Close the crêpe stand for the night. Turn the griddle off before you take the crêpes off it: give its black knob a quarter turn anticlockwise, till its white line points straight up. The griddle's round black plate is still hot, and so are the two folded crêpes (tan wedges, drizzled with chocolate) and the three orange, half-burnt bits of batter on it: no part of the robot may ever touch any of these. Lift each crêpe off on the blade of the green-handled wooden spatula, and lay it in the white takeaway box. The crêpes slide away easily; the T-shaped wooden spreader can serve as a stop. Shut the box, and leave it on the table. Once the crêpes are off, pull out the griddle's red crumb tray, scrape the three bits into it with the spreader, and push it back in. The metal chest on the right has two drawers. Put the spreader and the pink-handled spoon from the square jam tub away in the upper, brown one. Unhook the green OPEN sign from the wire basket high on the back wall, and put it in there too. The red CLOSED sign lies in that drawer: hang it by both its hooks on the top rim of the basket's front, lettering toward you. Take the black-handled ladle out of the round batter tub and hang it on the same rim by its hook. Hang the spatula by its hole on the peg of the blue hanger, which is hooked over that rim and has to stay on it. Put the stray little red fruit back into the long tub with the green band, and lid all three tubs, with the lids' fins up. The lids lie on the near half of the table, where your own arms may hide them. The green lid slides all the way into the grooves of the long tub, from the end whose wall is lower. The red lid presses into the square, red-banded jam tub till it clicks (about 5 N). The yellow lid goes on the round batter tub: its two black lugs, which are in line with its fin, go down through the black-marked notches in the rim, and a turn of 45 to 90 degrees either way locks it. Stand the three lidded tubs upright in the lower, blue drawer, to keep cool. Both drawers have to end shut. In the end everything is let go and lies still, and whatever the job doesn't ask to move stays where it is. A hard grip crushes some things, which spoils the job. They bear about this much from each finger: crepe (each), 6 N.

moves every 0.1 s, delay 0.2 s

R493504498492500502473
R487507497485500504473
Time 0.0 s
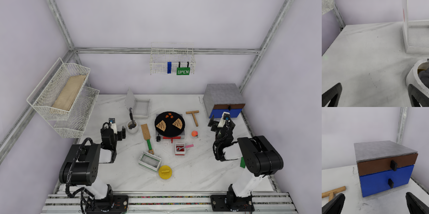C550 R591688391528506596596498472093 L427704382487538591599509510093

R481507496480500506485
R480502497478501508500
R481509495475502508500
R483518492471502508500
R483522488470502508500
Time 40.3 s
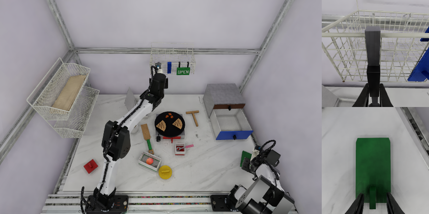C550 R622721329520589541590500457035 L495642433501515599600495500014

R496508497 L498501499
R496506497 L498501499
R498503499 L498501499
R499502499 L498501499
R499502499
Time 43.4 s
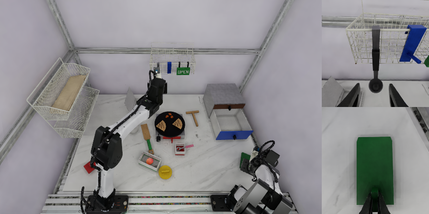C550 R617720324515591538591502459009 L492640417504516599600495497040

R463483490505476498500 L481534478497519505500
R459489488503475500500 L485534475497522505500
R457490489503474500500 L489532473498524505460
R469491495504480500500 L498522480499519504460
R482492501504487500500 L505513488500514503482
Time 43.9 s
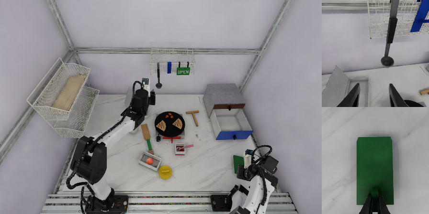C550 R604715317507590542599500483009 L480652407520522596598498480018

R494493505504493499500 L511507495501509502500
R500491509506496498500 L509509495500506502500
R502490511507497497500 L506511496499504502500
R503490512507497497500 L505513496498504503500
R504490511507498497500 L504511496498503502500
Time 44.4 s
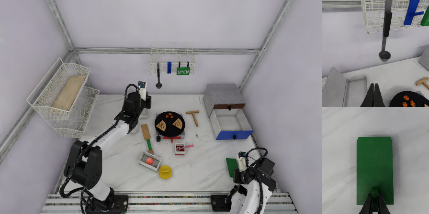C550 R599715315500591541600503493009 L480652405528520594596499472000

R505491510506499497500 L503507498
R505492508505500497500 L501503499
R505494506503500497500
R503495504
R502496502
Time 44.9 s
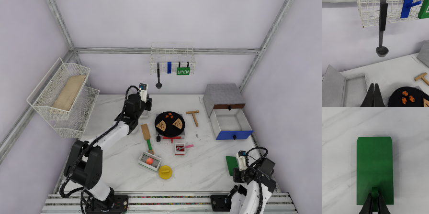C550 R599714317501589545600501495009 L481655404530522593595500469000

R502497501
R502497500
R502499499
hold
hold
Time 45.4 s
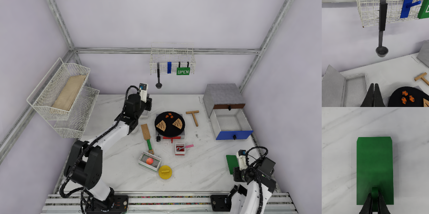C550 R599713318502588547600500496009 L481655404530522593595500469000

hold
R492499506499499500500 L496507488499504501500
R484496514499496500500 L493514476499508502500
R476493522499494500500 L490519466498511502500
R476490525500496500500 L489516466500513502500
R475488522500497500500 L490514467500515502500
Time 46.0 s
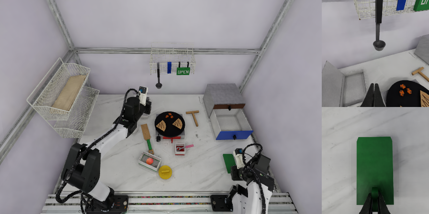C550 R592711322495589546600501508009 L479661396536526590593500462000

R474485519500497500500 L492516467500516502500
R473481510501495499500 L494518466500517503500
R472479503501494499500 L495520465499518503500
R471479495501492499500 L495522465499519503500
R471481489499491499500 L496523464499519503500
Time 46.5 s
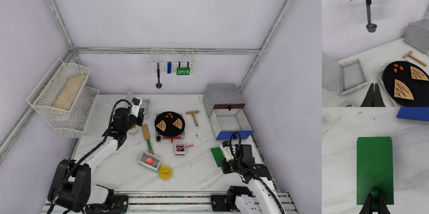C550 R579705327488588546597502523009 L474667383549528583586501449000

R471484486498489498500 L496526463498520503500
R470486486498488498500 L497527463497521503500
R469489486498487497500 L497529463497521503500
R469491487498486497500 L498532461495522503500
R468495488499485497500 L498536460494523504500
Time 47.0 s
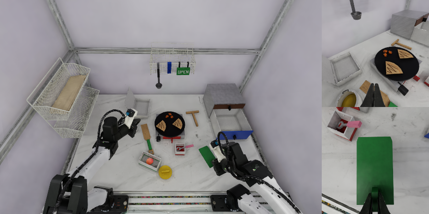C550 R563696322476587542589502546009 L469674371563529572574504433000

R467497489500484498500 L498536460494524504500
R464503492501483498500 L499538459493525503500
R461505495502482499500 L500540457493525503500
R459509499503481501500 L500543457492526502500
R457510501504481502500 L500547456490527502500
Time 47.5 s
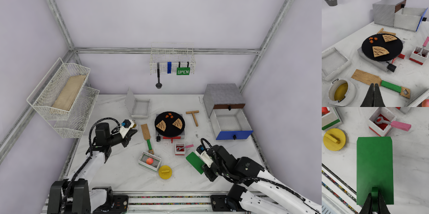C550 R548696315468590530573503569009 L466684359576535555556508418000

R468506504504486503500 L502536465490521500500
R470508502504486503500 L503527468492520499500
R472510501503486502500 L503519472494519498500
R472513499502485501500 L501520473493518498500
R479512499501488501500 L502516476493513497500
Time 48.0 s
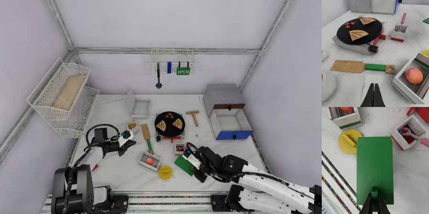C550 R537699315463589526559502581009 L464698350584543534535507406000

R482509499502490502500 L504512477493511496500
R484509499502491501500 L504509480493510495500
R485511498501491500500 L503508483492509494500
R488512498501492500500 L503507484491508494500
R489509498501492501500 L503505484491506494500
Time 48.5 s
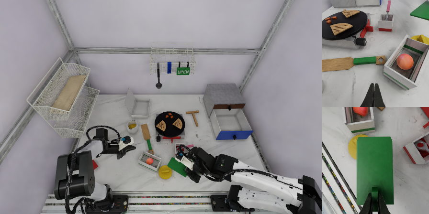C550 R530702315460589521550502587009 L463704345586547522520508402000

R490509498501492501500 L503504484491506494500
R490511498501493500500 L503504484490505494500
R491511497500493499500 L502504485490504495500
R494510497500494499500 L503503486490503494500
R497508498500496499500 L502501488489501494500
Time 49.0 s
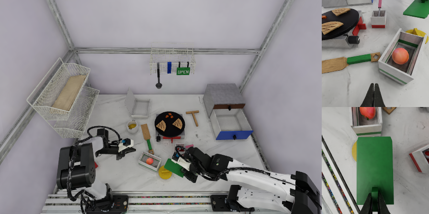C550 R526704315458589519544501590009 L464707343587547515512508401000

R498505498501497500500 L502500489489500495500
R498505498 L502499490489500495500
R499505498 L502498490489499495500
R500506499 L502499490489499495500
R501506499 L502499490489499495500
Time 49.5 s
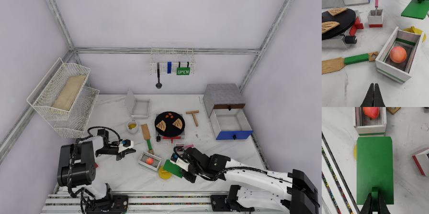C550 R525704315457588519543501590009 L463708343587547513510508401000

R502506498 L503498491491499495500
R502505498 L503497493494500496500
R501503499 L503496495496500497500
L502498497
hold
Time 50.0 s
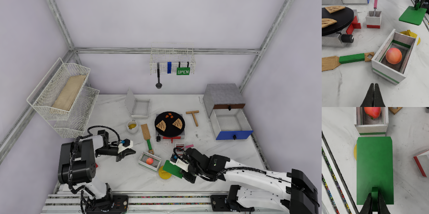C550 R525705314457589519541501591009 L464707340589545510511499401000

hold
hold
hold
R496504500 L503508499
R492507500500499500500 L506515497
R490508501 L508519496
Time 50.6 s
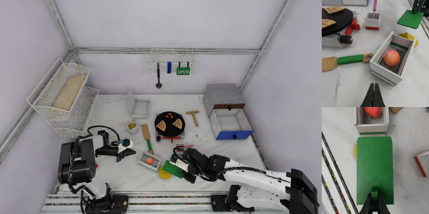C550 R525706314458589518541501591009 L464708340589544510512498401000

R491505503 L510518495501500500500
R492501504 L510513497
R493498504 L509510499
R494498503 L508508500
R494497503 L507507500
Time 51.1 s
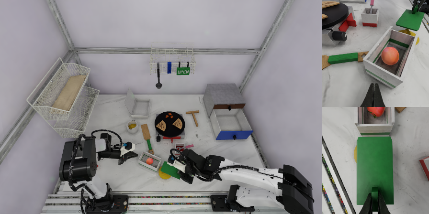C550 R523709314458589517539501592009 L467713338589544509511498401000

R492497504 L505505500
R490496506 L503503500
R491495506 L502501501
R491492506502501502500 L501501500
R491489506503501503500 L501501499
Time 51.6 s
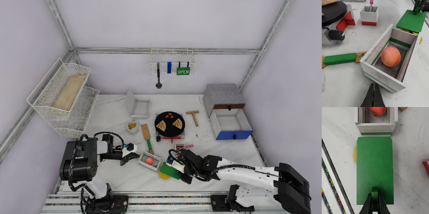C550 R522711314460590516539501592009 L468714338589544510512499401000

R492489506503501503500 L502501499
R493489506502501503500 L502501498
R493490506502501502500
R494491506502501502500
R497495504
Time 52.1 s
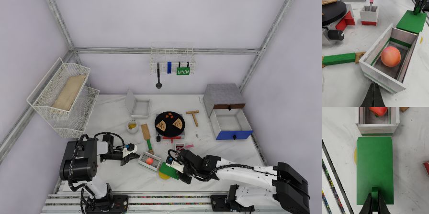C550 R520709315457589517538501592009 L469715338589544510512498401000

R501499502
hold
hold
hold
hold
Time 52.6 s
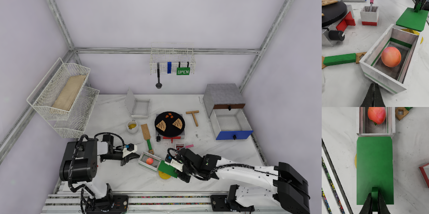C550 R519708316457588518539500592009 L469715338589544510512499401000

R500501501
R498502502
R497502503
R496502504
R494501505
R493500505
R492500505
